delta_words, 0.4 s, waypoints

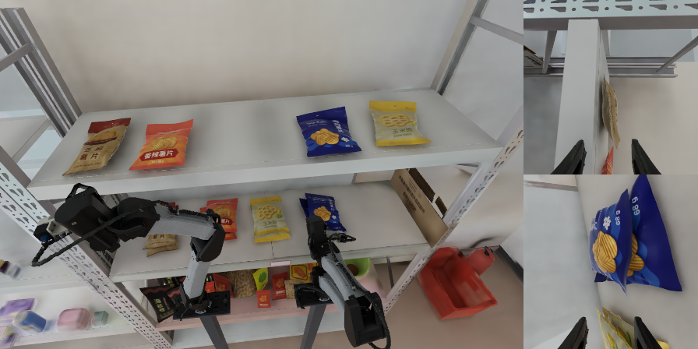R 208 957 678, 19 53 83, -11 85 -52, 44. L -474 497 468, -64 4 77, -4 -100 2, 45. Camera 1068, -2 69 73, 100 3 0

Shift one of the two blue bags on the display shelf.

R right 1 up 6 away 2 tipaway 1 open 1 L right 0 open 1
